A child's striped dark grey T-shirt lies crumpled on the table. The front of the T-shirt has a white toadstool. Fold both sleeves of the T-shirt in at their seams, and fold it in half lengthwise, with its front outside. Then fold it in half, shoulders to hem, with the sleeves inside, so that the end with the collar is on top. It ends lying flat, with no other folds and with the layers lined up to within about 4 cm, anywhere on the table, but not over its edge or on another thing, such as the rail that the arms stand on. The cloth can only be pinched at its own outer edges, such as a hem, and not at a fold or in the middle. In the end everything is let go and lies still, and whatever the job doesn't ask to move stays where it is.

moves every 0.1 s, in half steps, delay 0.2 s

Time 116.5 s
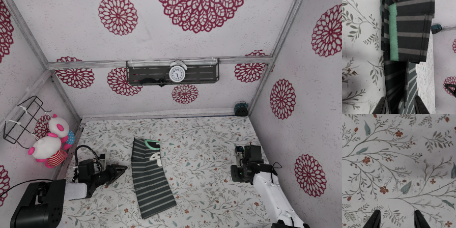C547 R573699341498591541600502502040 L431710355572543555546412509035

L495482575490534516500
L508508558481534516500
L514528526472530512500
L516530500473522508500
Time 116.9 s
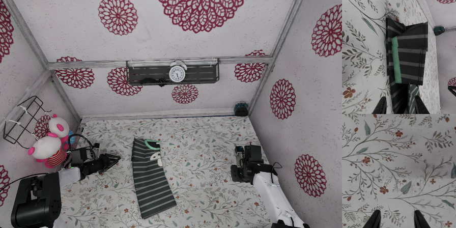C547 R573699341498591541600502502040 L426704370573547549554416501035

L512520501480518507500
L509514504482516506500
L506510516486514507500
L506508516488512507500
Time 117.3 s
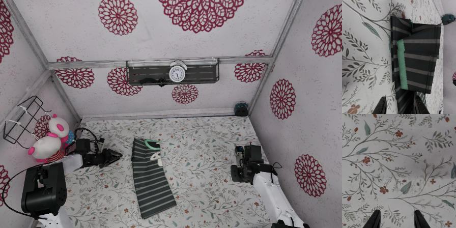C547 R573699341498591541600502502040 L427708373576553537557418503035

L509510506488510507500
L510508501488508505500
L508508502490508506500
L507508506490508506500
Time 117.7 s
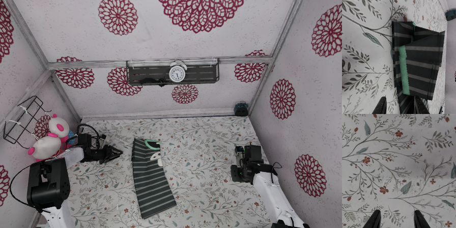C547 R573699341498591541600502502040 L427708376576556533558419503035

L505508512490508506500
L506506510490508506500
L508506500491506504500
L510506494493504502500
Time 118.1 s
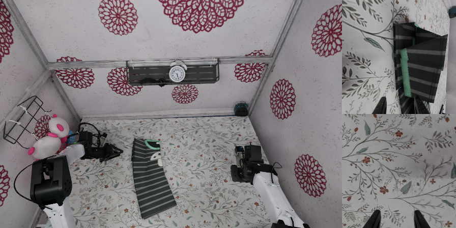C547 R573699341498591541600502502040 L427708378576558530560420502035

L510506492493504502500
L510506494493502502500
L510506494493502502500
L509504498
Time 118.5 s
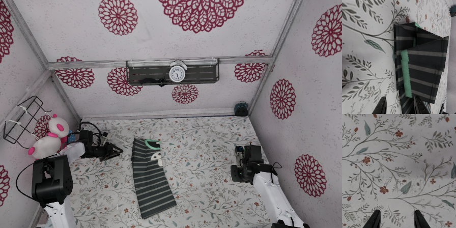C547 R573699341498591541600502502040 L427709378576559528560420503035

L504502501
hold
hold
hold
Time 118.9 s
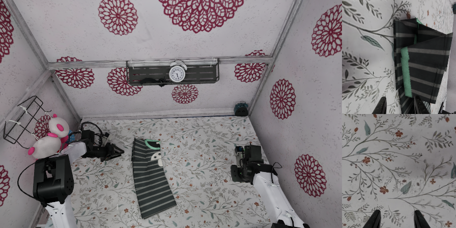C547 R573699341498591541600502502040 L428709377576560526561421504035

hold
hold
hold
hold
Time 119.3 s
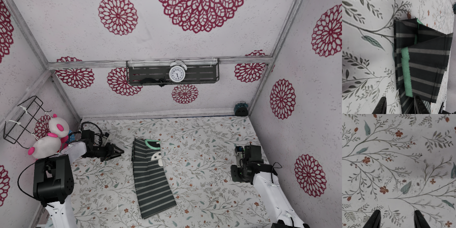C547 R573699341498591541600502502040 L428709377576560526561421504035

hold
hold
hold
hold
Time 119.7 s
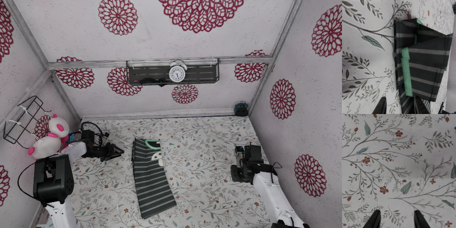C547 R573699341498591541600502502040 L428709377576560526561421504035

hold
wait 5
L510506502500500500465
L519512505500500500465
L527518507502500500485
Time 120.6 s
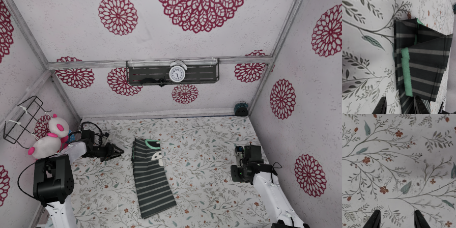C547 R573699341498591541600502502040 L428709377576560526561421504015

L534524505
L547526502
L556528498
L573524498
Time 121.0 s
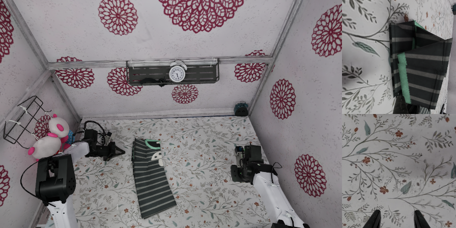C547 R573699341498591541600502502040 L432711379576559527561421503000

L585516499
L588508502
L587502506
L542500505
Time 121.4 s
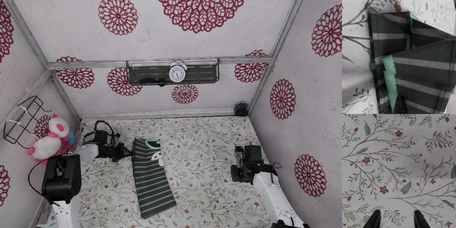C547 R573699341498591541600502502040 L446714379576560525561421503000

L498500501
L455500497
L431500497
L420492492
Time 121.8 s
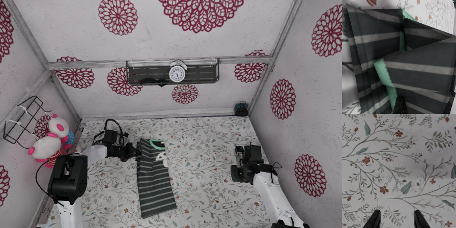C547 R573699341498591541600501502040 L451713380576559526561421503000

L427484488
L452480488500506498500
L462462488503508497500
L464448487503508497500
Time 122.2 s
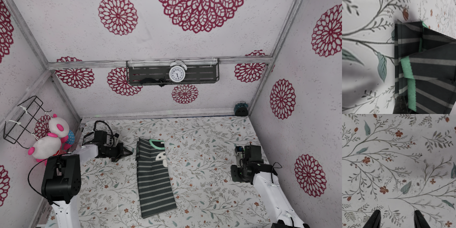C547 R573699341498591541600501502040 L438713380574561528562422507000

L469446486501508496500
L470448486501506496500
L485460486501506496500
L498470483503506497500
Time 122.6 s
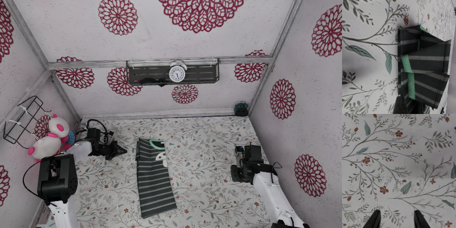C547 R573699341498591541600501502040 L432709381574561527562422506000

L504476484503506497500
L505476489505504497500
L504474491505504497500
L504474493505504497500
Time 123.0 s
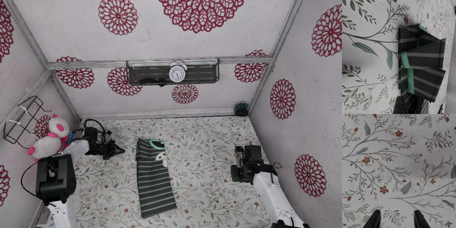C547 R573699341498591541600501502040 L431708380575561526562422506000

L504476493505502497500
L503476497
L500480498
L500492498
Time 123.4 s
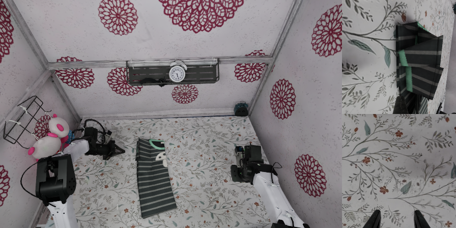C547 R573699341498591541600501502040 L431706379576560526561421504000

L501506496
L499512498
L498508500
L497504503
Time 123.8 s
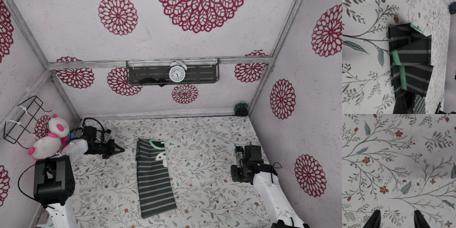C547 R573699341498591541600501502040 L432704378576560526561421503000

L499504504
L500504502
L498504501
L500504502
L500504502
L500504502
L500504502
L498504500
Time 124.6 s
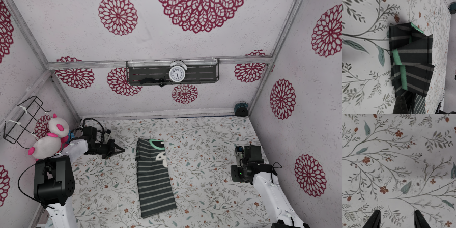C547 R573699341498591541600501502040 L432704379576559526561421503000

L498504500
L498504500
L500504500
R476502513498496501472 L500504500
R451502523497494505472 L500504500
R429504536494492507485 L500504500
R416500545496492507500 L500504500
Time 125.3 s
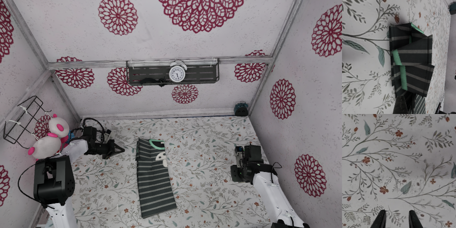C547 R572700341498592540600501503013 L432704379576559526561421503000

R418498547496494507500
R418498545496496509500 L500504500
R420498546496496509500 L500504500
R419500543494496509500
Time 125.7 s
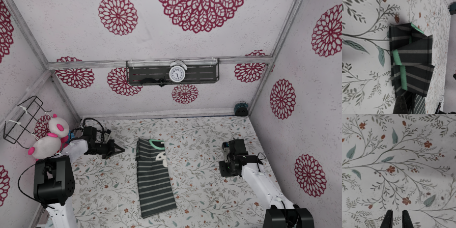C547 R557701349491593536599506511013 L432704379576559526561421503000

R417500541494496509500
R416502538494496509500
R414502538492496508500
R414504538491494510500
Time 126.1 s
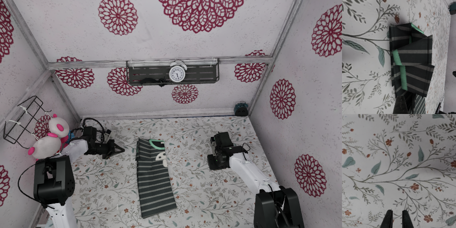C547 R546701356487593534599509514013 L432704379576559526561421503000

R412504537491494510500
R413506534489494510500
R412506531489492510500
R410508531489492510500
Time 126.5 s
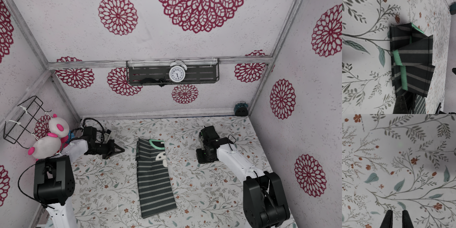C547 R531702365482593531598512518013 L431705379576560526561421503000

R410510529489492512500
R411510527487492511500 L501502502
R411510527487492511500 L504506507500500498500
R411510527487490509500 L506508510
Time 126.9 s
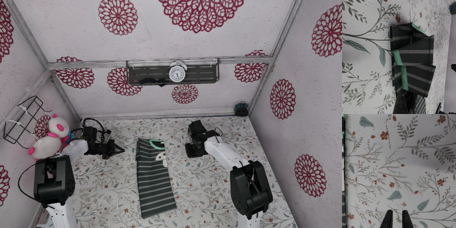C547 R520702371477593528596517522013 L431705379576560526561421504000

R411512525485490509500 L511510515501498496500
R410514522485488509500 L514508518503498495500
R413518519483488508500 L515506520504496493500
R418530514484490506500 L519510521504496493500
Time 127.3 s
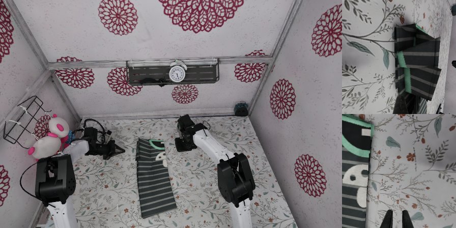C547 R504703380471593525594522527013 L431708381576559528560420505000

R421544511484494506500 L524512520502498490500
R437546503485496502500 L523512516502500492500
R449552497487498501500 L523510516502500490500
R457552497489498501500 L523504516504498491500
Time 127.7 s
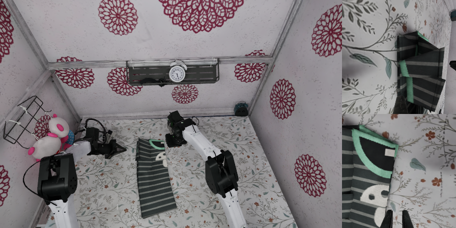C547 R493707385468592521592525530013 L433711384576558530559420506000

R461548498491500502500 L522502518504500491500
R469538498493500502500 L522500512504500491500
R472536495494498500500 L520500509502502490500
R474530496494498500500 L518498509504502493500
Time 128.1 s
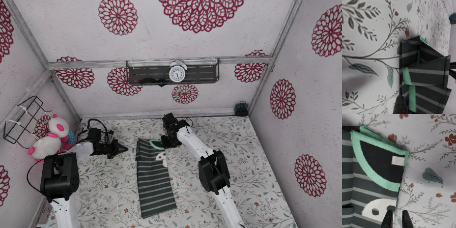C547 R489713387468593519592526529013 L434713386576557531558419507000

R473530499 L518498509504502493500
R477532494 L519498507504502493500
R480534491494498500500 L517496506502502492500
R480532491494498500500 L517496504502502492500
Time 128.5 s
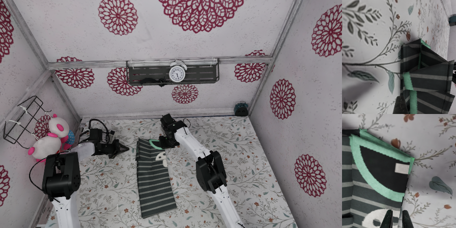C547 R487715388468593519592526529013 L435714387576556533557418507000

R479528495 L518498503502502492500
R478528497 L518498503502502492500
R482524491 L516496500501504494500
R485520488 L515496500501504494500
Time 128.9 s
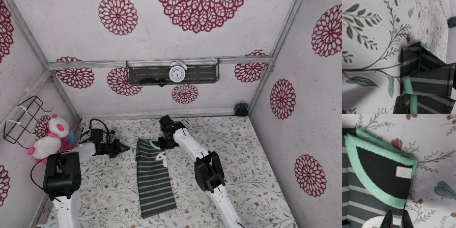C547 R485718389468593519592526529013 L435714388577554534556417507000

R486516488 L513496497501504494500
R488516491 L513494497501504494500
R488516491 L513492497503504495500
R488516491 L511494497
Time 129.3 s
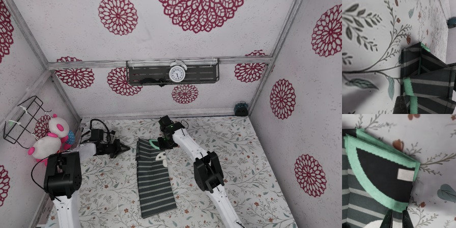C547 R485718388468593519592526529013 L436714389577554534555417507000

R490514489 L509496498
R494510490 L504498499
R498504493
R499504496
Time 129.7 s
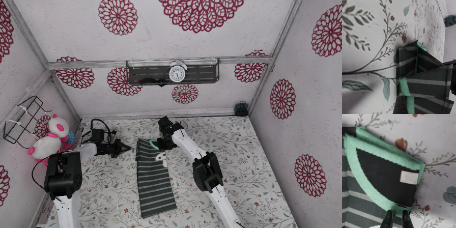C547 R484719388467593518592526529013 L437714388579552533553416505000

R501504496
R501504496
R501504496
R501504496
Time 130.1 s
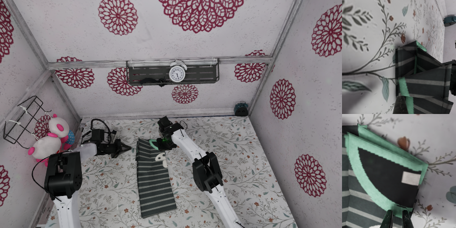C547 R484720388467593517592527529013 L437714388579552533553416505000

R500504498
R500504498
R502504499
R502504499
R500504498
R502504499
R502504499
R502504499
R502504499
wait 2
L508498500
L518498501
L535498501
L548494504
R502502499 L554492508
R502502499 L551488511
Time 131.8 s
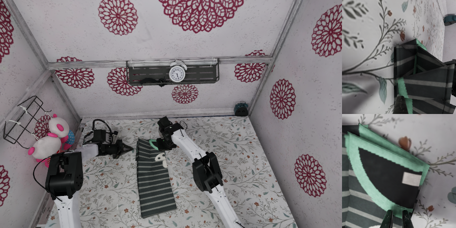C547 R483720387467593517592527529013 L443715387580552531553415506000

R504502499 L547486512503496503500
R502502499 L544484513503496503500
R502502499 L545482511503496503500
L545484509503496503500
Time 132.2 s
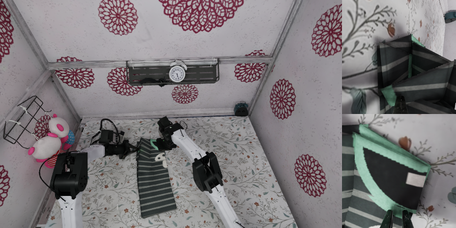C547 R483720387467593517592527529013 L450715388580552531553415506000

L544482505
L546484499
L516488496
L479490501
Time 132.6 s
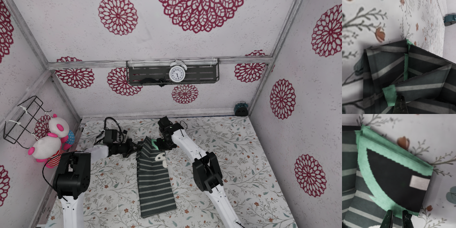C547 R484720388467593517592527529013 L457714388580552531553415506000

L448492503
L425492504
L413488501
L418484498
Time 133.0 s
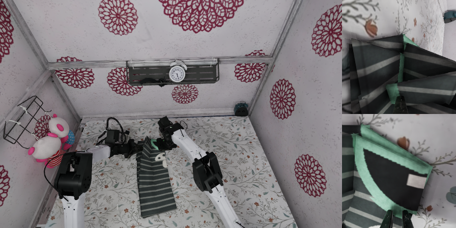C547 R484720388467593517592527529013 L450715388579553532553416508000

L445478498506504501500
L451460500508506500500
L450442502508508500500
L451436504508508500500
